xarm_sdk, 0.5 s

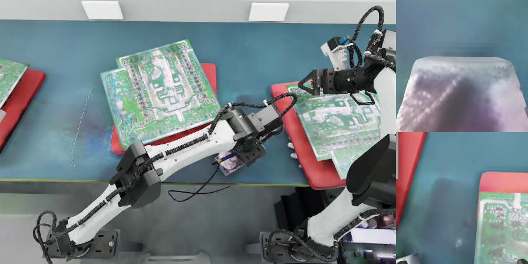R 433 -352 204, 44 45 -78, 29 -89 -35, 82. L 279 -171 74, 18 -23 -96, -81 -58 -2, 65. Camera -17 -26 820, 43 1 -90, 2 -100 0
right.set_servo_cartesian([432.7, -351.8, 204.3, -156.1, -31.7, 5.2])
right.set_gripper_position(742)
left.set_servo_cartesian([278.6, -170.9, 73.6, -179.0, -16.8, -54.8])
left.set_gripper_position(589)

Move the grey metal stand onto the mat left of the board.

right.set_servo_cartesian([432.7, -351.9, 204.4, -156.1, -31.8, 5.2])
left.set_servo_cartesian([280.7, -175.0, 135.8, -179.9, -23.2, -54.5])
left.set_gripper_position(218)
